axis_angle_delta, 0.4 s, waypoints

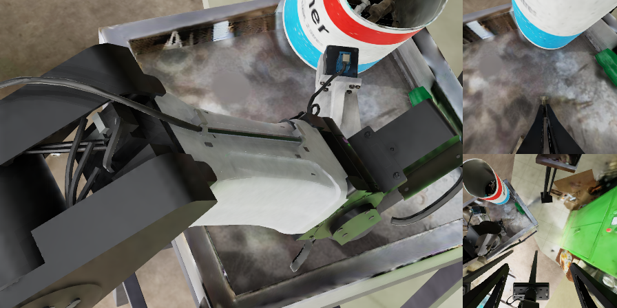R 276 -270 302, 48 0 -88, 2 -100 1, 95. L 395 -44 15, 64 9 -77, 19 -98 5, 6. Camera -7 16 692, 49 3 -87, 27 -96 12

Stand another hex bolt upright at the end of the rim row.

right position: 0.0 0.0 0.0
left position: -0.3 1.3 2.3; rotation: 0.84 -0.54 -0.02 0.5; gripper: 0.0
